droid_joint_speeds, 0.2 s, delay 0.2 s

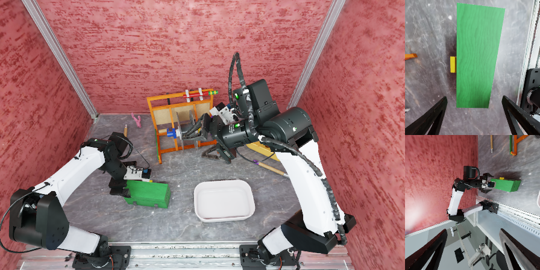R joints 33 86 129 -86 -42 56, 181 -49 456, 9 85 -53, -3 -53 -85, 87. L joints -12 84 66 -71 12 80, 233 221 123, -5 -20 -98, -100 4 5, 91. Camera -131 -60 883, 63 -1 -77, -1 -100 0

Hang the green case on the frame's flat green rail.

[0.00, 0.00, 0.00, 0.00, 0.00, 0.00, 0.05, 0.00, 0.01, 0.00, 0.00, -0.01, 0.00, 0.01]
